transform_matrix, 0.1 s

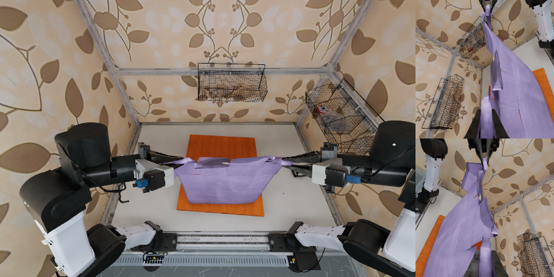R 89 -125 559, 28 92 -29, 74 -1 68, 12. L 96 136 554, 34 -89 -31, -70 -2 -72, 11. Camera -124 60 913, 63 1 -78, 1 -100 -1
right matrix: -0.615 0.736 0.282 0.089 0.403 -0.014 0.915 -0.125 0.678 0.676 -0.288 0.559; gripper: 0.012
left matrix: -0.632 -0.696 0.342 0.096 -0.459 -0.020 -0.888 0.136 0.624 -0.718 -0.307 0.554; gripper: 0.011

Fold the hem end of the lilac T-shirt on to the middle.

right matrix: -0.631 0.670 0.390 0.099 0.450 -0.093 0.888 -0.129 0.632 0.736 -0.243 0.571; gripper: 0.000
left matrix: -0.671 -0.607 0.427 0.102 -0.490 -0.070 -0.869 0.141 0.557 -0.792 -0.250 0.571; gripper: 0.000
